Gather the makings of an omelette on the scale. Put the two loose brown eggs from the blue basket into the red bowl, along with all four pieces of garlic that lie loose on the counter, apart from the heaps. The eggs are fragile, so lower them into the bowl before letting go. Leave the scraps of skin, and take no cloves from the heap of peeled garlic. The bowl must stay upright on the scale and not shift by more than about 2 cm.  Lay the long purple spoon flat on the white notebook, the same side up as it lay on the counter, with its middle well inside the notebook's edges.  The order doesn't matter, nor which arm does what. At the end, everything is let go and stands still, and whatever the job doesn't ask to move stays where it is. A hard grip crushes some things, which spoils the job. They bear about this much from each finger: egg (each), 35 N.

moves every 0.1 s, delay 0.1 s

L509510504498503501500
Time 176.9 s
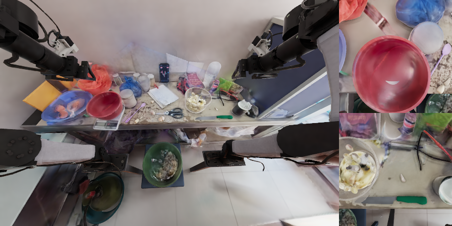C555 R580560343499585552600499505092 L407565335496587549600502505092

L519521508496506502500
L526529511495509503500
L526529514495509504500
L523526516496508505500
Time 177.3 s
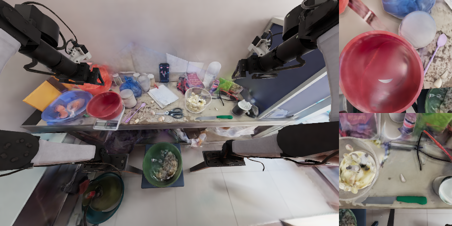C555 R580560343499585552600499505092 L416574336500590543600503494092

L523527518496509506500
L523530517495509506500
L520527515495508506500
L521527515495509507500
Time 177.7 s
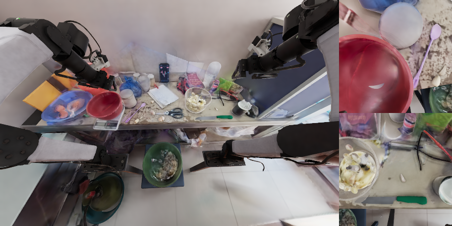C555 R580560343499585552600499505092 L424583340501593536598507480092

L522528515495510507500
L521527513495510507500
L521529512495510508460
L521530512495511509460
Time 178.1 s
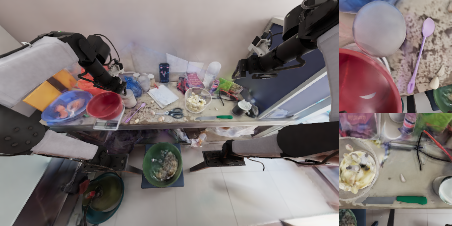C555 R580560343499585552600499505092 L431591343499595530595510470083

L522531512495511509460
L520533511496511508475
L517531510497509508484
L514527508497508507500
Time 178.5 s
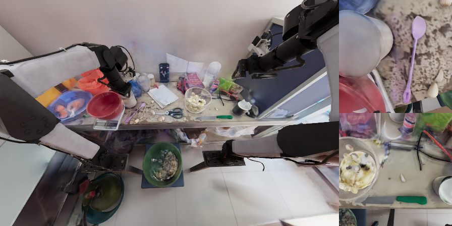C555 R580560343499585552600499505092 L439601346496597524590514459030

L512522508498507506500
L506515505499505504500
L503513503499504504500
L502513502499503503500
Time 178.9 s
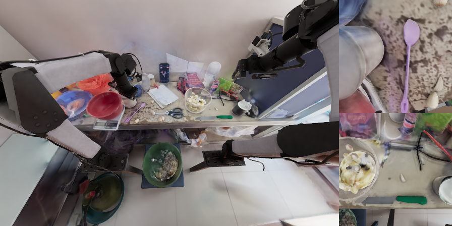C555 R580560343499585552600499505092 L443608348493597523587517454028

L503515502499503503500
L503515500498503503500
L503513501499502503500
L503512501499502503500
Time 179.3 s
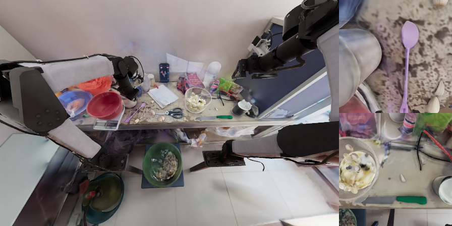C555 R580560343499585552600499505092 L444611349493597523586517453028

L502513500499502503500
L501512500498502503500
L500509500499501503500
L500506500
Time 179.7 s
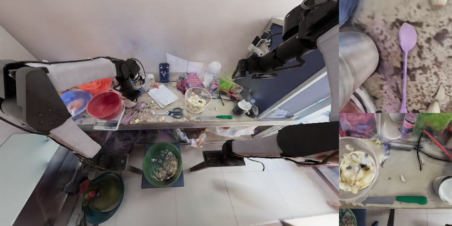C555 R580560343499585552600499505092 L445614349492597523586518452028

L500505499
L499505498
L499504498
L499504498
